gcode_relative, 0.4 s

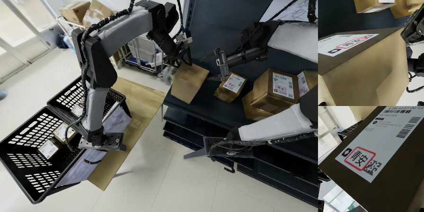R 303 -186 207, 14 79 -60, -61 -41 -68, 87. L 317 -87 220, -24 -70 -68, -59 -45 67, 85. Camera -84 -4 552, 48 5 -88, 5 -100 -3

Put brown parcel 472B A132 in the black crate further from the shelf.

T1 G91 G1 X-7.0 Y-16.9 Z-2.7 A-2.4 B1.3 C-0.7 S86.9
T2 G91 G1 X13.6 Y19.8 Z-8.8 A3.2 B-0.2 C1.6 S83.6
